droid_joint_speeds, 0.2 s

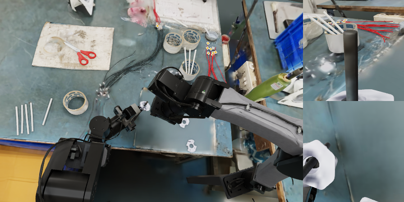R joints 46 111 104 -66 3 78, 306 1 152, 23 18 -96, -50 -82 -27, 41. L joints -21 119 36 80 45 11, 355 44 92, 39 -92 -5, -91 -37 -15, 7. Camera 128 152 744, 35 -22 -91, -26 -96 13

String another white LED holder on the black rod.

[0.03, 0.34, 0.77, -0.27, 0.10, 0.66, 0.61, 0.00, 0.00, 0.00, 0.00, 0.00, 0.00, 1.00]
